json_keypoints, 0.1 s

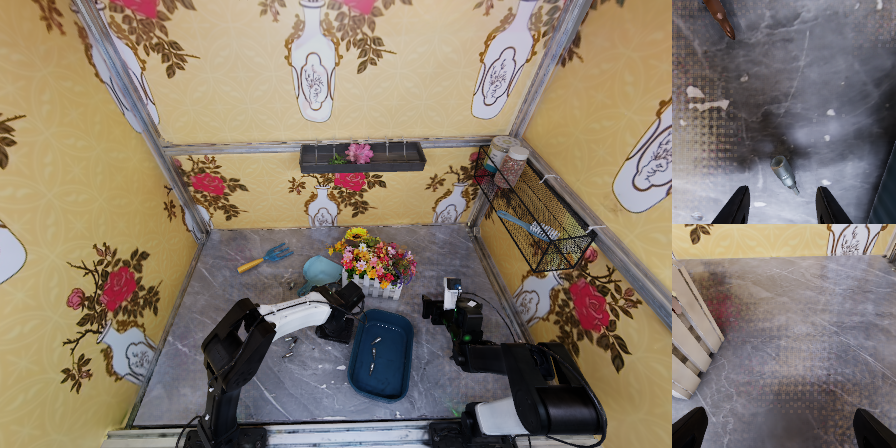R 350 -307 84, 90 1 -43, 0 -100 -3, 93. L 261 21 29, 9 -6 -99, -26 -97 4, 42. Camera -104 13 892, 70 0 -71, -2 -100 -2
{"right": {"points": [241.7, -307.8, 135.1, 350.3, -250.2, 85.4, 349.8, -362.8, 81.6]}, "left": {"points": [250.2, 28.7, 148.8, 252.6, -9.0, 30.7, 268.7, 50.8, 28.2]}}

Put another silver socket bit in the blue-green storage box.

{"right": {"points": [241.8, -307.8, 135.2, 350.3, -250.2, 85.6, 349.9, -362.7, 81.8]}, "left": {"points": [256.0, 29.1, 140.6, 257.3, -11.4, 23.5, 273.7, 47.8, 19.4]}}
